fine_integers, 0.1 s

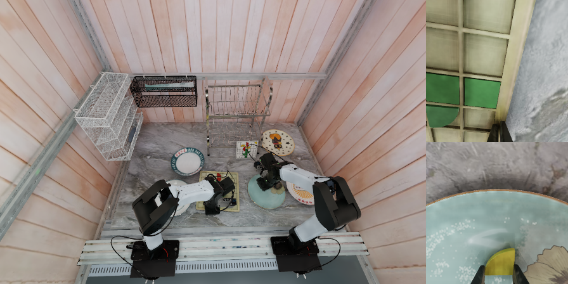R 276 -223 22, 15 4 -99, 39 -92 3, 24. L 164 60 18, 0 2 -100, -100 -6 0, 2. Camera -107 68 892, 62 -3 -78, -3 -100 1
27572,-22280,2196,-30629,-6333,-2376,2351,16436,5956,1847,-22733,21451,286,179

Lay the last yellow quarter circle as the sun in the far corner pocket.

28850,-20287,6823,-30358,-8863,-2022,1250,16417,6038,528,-22765,21449,258,80
